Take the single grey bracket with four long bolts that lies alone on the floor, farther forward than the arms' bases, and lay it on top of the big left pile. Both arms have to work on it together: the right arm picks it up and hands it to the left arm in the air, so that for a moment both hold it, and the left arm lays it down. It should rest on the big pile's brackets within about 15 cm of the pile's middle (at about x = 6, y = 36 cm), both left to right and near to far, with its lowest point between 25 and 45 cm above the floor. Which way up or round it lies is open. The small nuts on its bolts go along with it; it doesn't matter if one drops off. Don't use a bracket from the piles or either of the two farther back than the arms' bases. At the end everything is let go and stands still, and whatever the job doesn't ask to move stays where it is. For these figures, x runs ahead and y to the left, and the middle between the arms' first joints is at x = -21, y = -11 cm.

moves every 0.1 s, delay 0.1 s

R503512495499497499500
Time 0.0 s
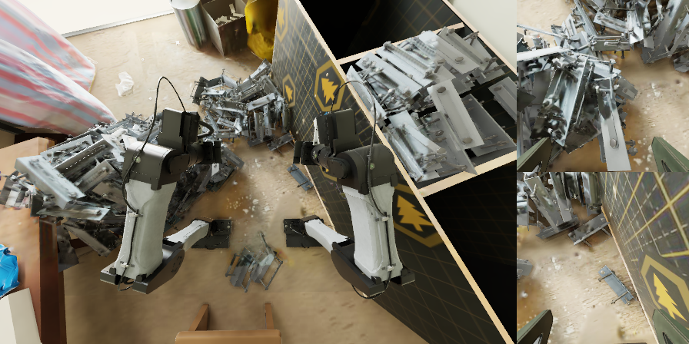C575 R545619299502588548600500497092 L453621301497589546600503502092

R505523491497494497500
R509539484496488495493
R513546480496484494493
R514553477495481493493
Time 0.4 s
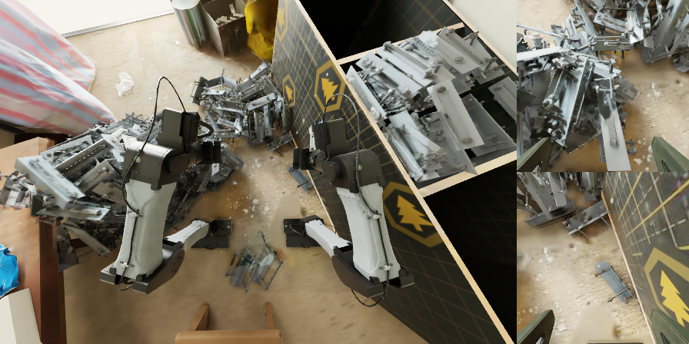C575 R547632295502591542600496505086 L453621301497589546600503502092

R512555479495479493500
R510558483495478493495
R509559486494478493500
R507560492494478493494
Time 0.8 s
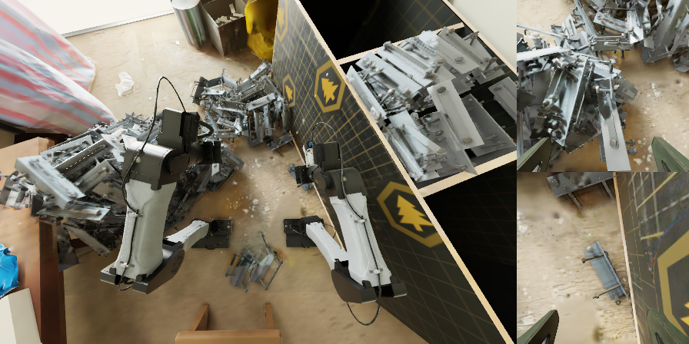C575 R552654289501594535597490523080 L453621301497589546600503502092

R506560497495479493500
R504548501496483494495
R503537502496487496500
R501519503498491498500
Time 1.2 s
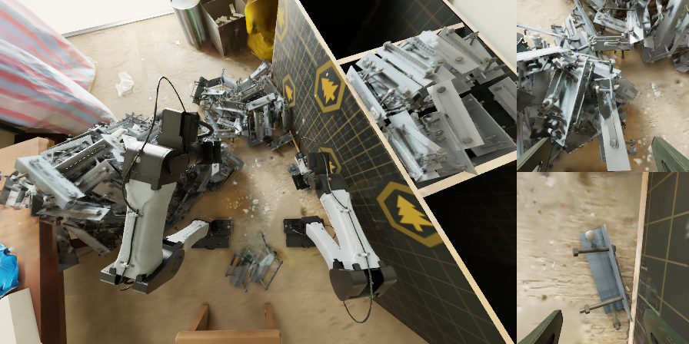C575 R553672289501595530590486540073 L453621301497589546600503502092

R501508502499495499500
R500501502
R500500502
R500499502
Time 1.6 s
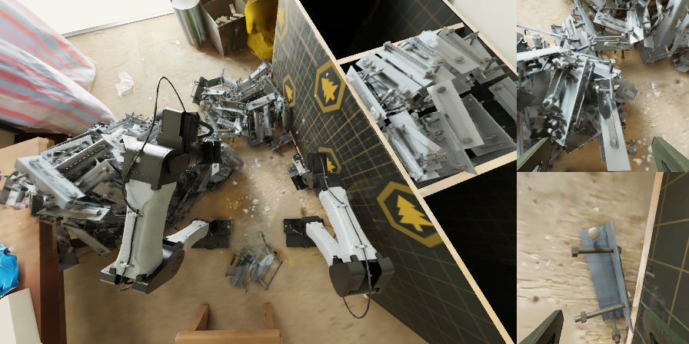C575 R553674289501596529589486544073 L453621301497589546600503502092

R500499502
hold
hold
hold
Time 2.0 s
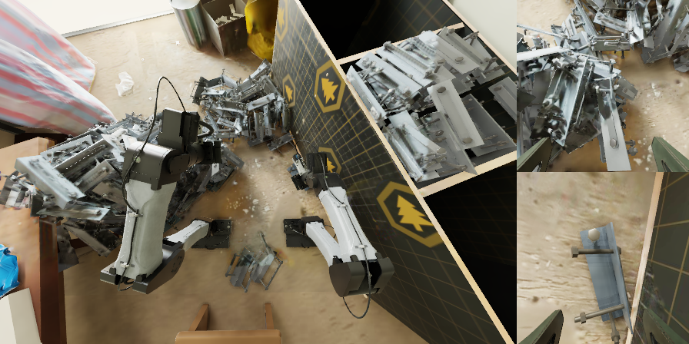C575 R553674289501596529588486545073 L453621301497589546600503502092

hold
R500511504500500499500
R499521507501500498500
R500524503
R501522500498500497500
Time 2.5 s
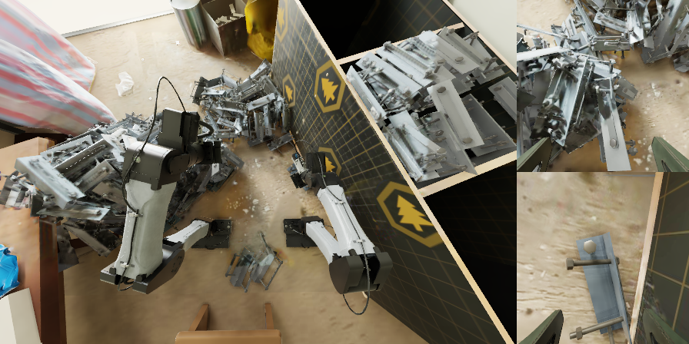C575 R553679292500595531588485544073 L453621301497589546600503502092

R501518502
R501516502
R501514500
R501512500
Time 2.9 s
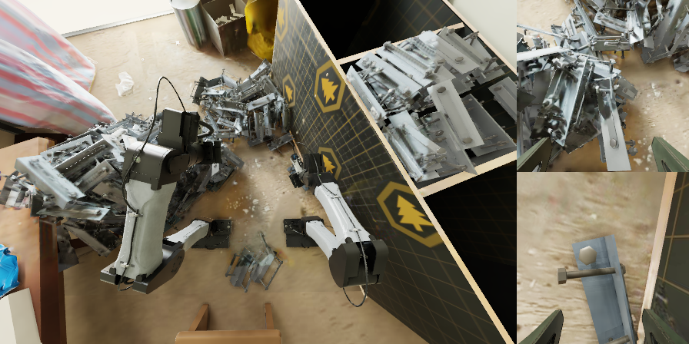C575 R553683293500595531588485544073 L453621301497589546600503502092

R501510500
R501510499
R501508499
R501507499
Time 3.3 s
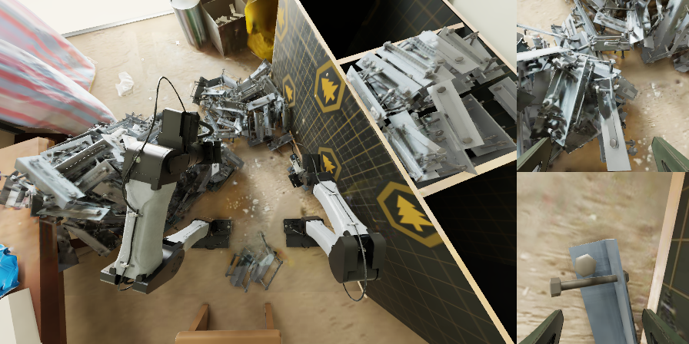C575 R553687294500595531588485544073 L453621301497589546600503502092

R501507499
R501506499
R501504498
R501502498
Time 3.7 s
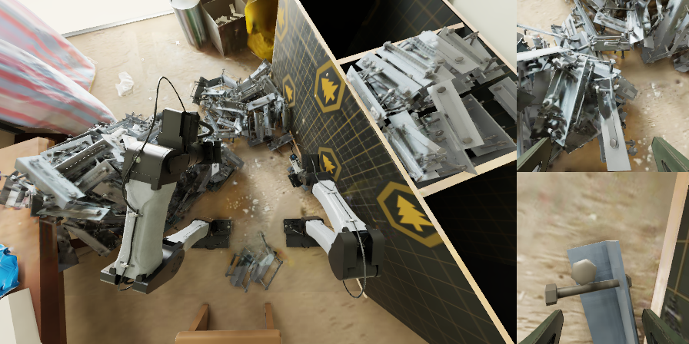C575 R553688294500595531588485544073 L453621301497589546600503502092

R501501498
R501501498
R501501498
R501501498
R500501498
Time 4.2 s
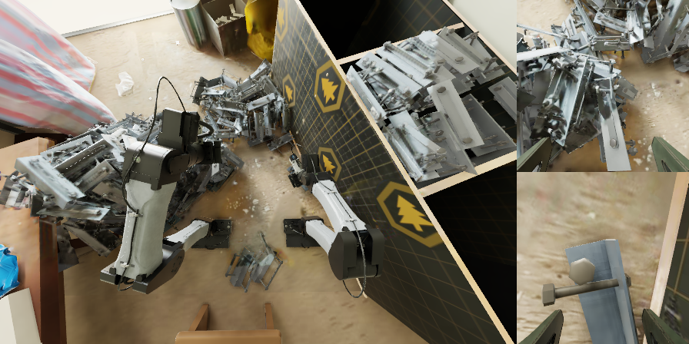C575 R553688294502595530588484544073 L453621301497589546600503502092

hold
hold
hold
hold
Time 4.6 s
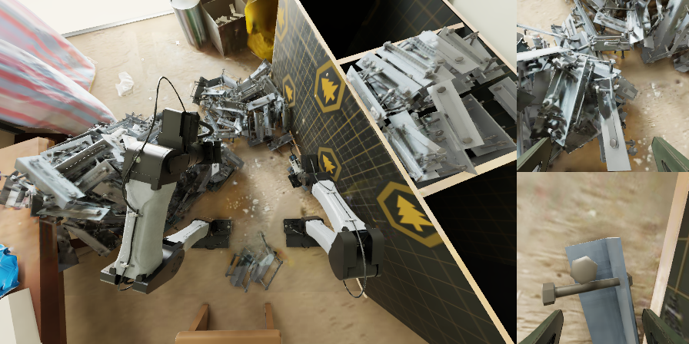C575 R553688294502595530588484545073 L453621301497589546600503502092

R500500500500500500460
R500500500500500500460
R500500500500500501460
R497501499499500502466
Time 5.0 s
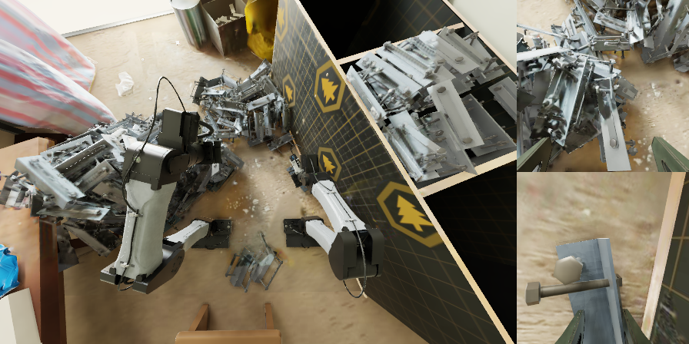C575 R555688294505595531588481544023 L453621301497589546600503502092

R496501498499500503478
R497501499
R500504499
R500504499
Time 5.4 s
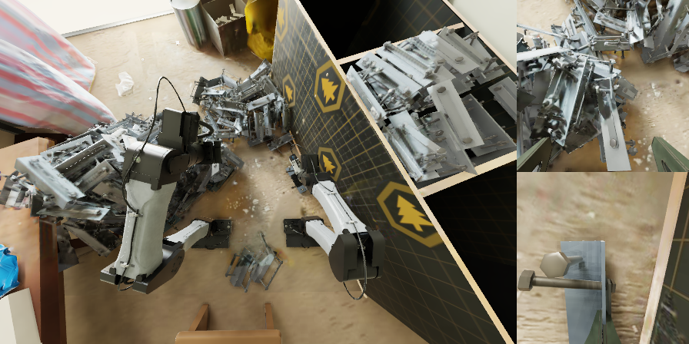C575 R553687294503595531588483545002 L453621301497589546600503502092

R501504499
R501504499
R500504499
R500504499
R501504499
R501504499
R500504499
R500504499
R501504499
R497493498498501502499 L505499499501499497494
R494483498498501503499 L509498498501498494494
R484460499497503508499 L516496496502496488490
R474439505499503513499 L524493494504494483493
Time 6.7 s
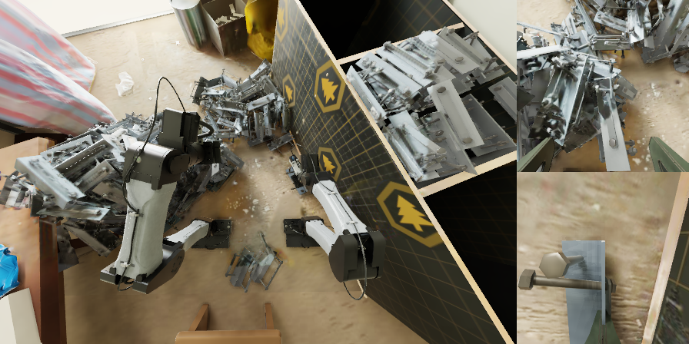C575 R552686288502598520588489546002 L454621301498589545600500504084

R463422518503505519499 L530491493505494480490
R455415527507507523499 L531488490506493478493
R449420522503508527499 L530487489506493478491
R445427517499508529499 L530488489505493478494
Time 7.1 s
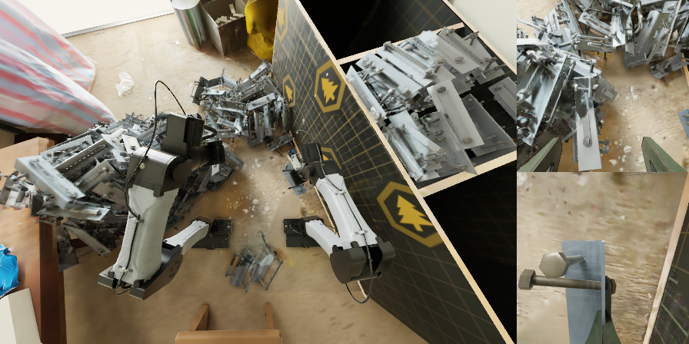C575 R542664290486598516590506542002 L462620300511586550598482509071

R441433515495508531499 L530489489504492477490
R438434514494508533499 L529489489503492477493
R435434512493509536499 L529489489503492477490
R433433511492509537499 L529488489503493477493
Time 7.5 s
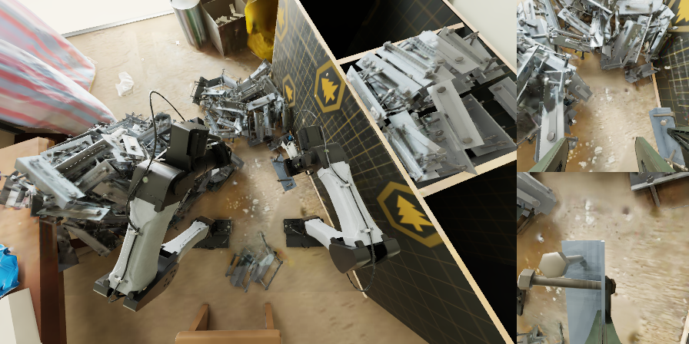C575 R525648294461592511588533533002 L471618298524580555591462515058

R430433508489509539499 L528489488503493478491
R429433506488508540499 L527489488503492478494
R440441504489507535499 L522490489502493481490
R452447502490506530499 L516491491501494485493
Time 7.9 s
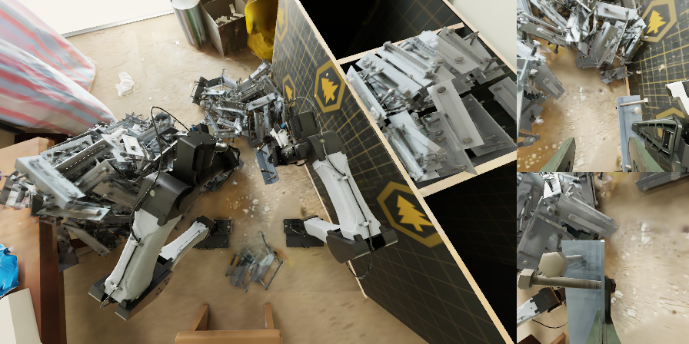C575 R506634297435576507575562522002 L480616296537571560581444518046

R470460500493504521499 L509493494500495490500
R482468500496502515499 L504494496500497494500
R489473500499500511499 L501494497501498496500
R491475502502499509499 L501494498502499497500
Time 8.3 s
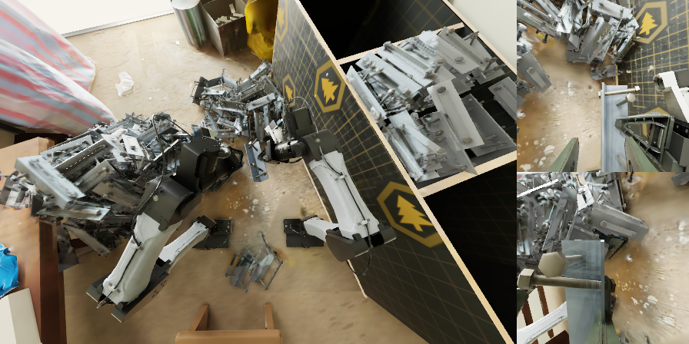C575 R500630297428569505569572512002 L482616295539570560576439522043

R491475502503498508499 L501494498502500498500
R492475503504498508499 L501493498503500498500
R493479501503498507499 L500493498502500498500
R496488500502499505499 L500496498
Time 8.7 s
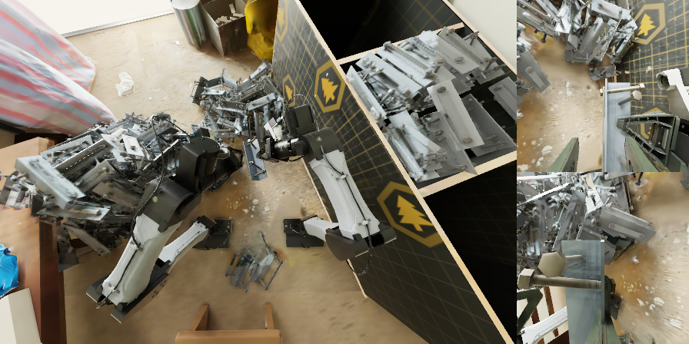C575 R498626297424565505565575514002 L482614294540568561575437521043

R498494500
R500497500
R501498499
hold
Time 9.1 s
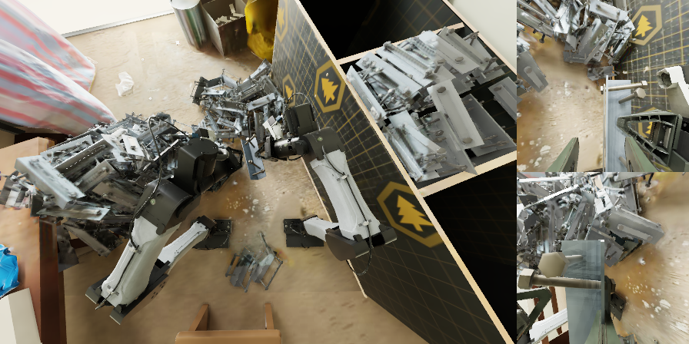C575 R498625297422563505563576514002 L482614294540568562574437521043

hold
hold
hold
hold
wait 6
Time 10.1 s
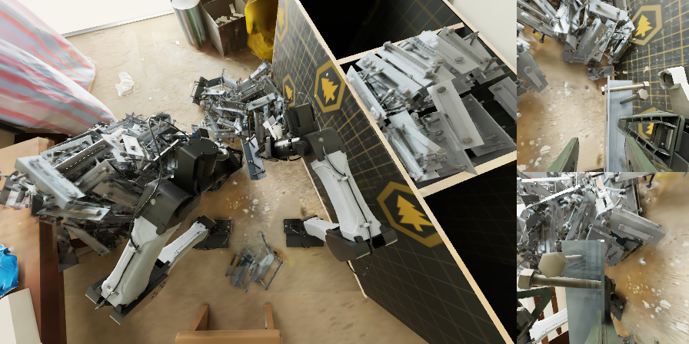C575 R498624297422563505563577515002 L482614294540568562574437521043

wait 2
L503506506502500499500
L506512511503501498500
L508520514
L508522513
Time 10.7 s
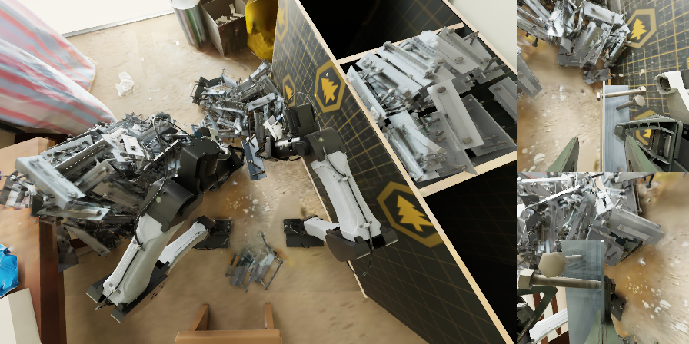C575 R498624297422563506563576515002 L484616297542564564573434518043

L506517510499501500500
L506517510
L506516510
L506515510
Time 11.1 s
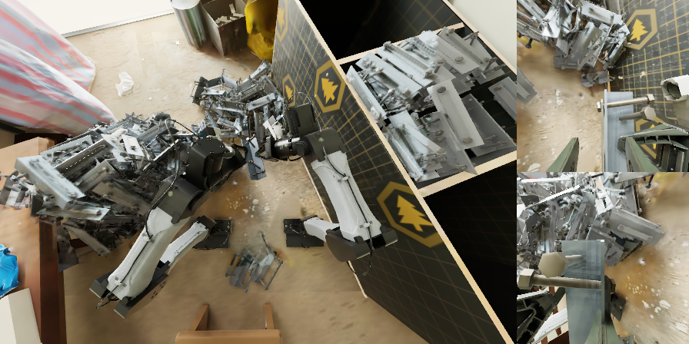C575 R498624297422563506563576515002 L486619300543563565572433517043

L506515508497501501500
L504512506
L504511505
L505511506
